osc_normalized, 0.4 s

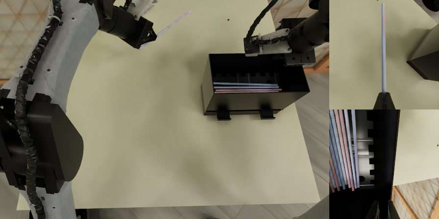R 435 -261 181, 31 2 -95, 95 2 31, 13. L 501 47 180, 28 -61 -74, -73 -64 25, 5. Camera 101 44 654, 38 -4 -92, -5 -100 2

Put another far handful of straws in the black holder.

[0.154, 0.339, 0.248, 0.128, -0.455, 0.269, 0.54, -0.197, 0.108, 0.189, -0.113, 0.024, -0.039, 0.96]
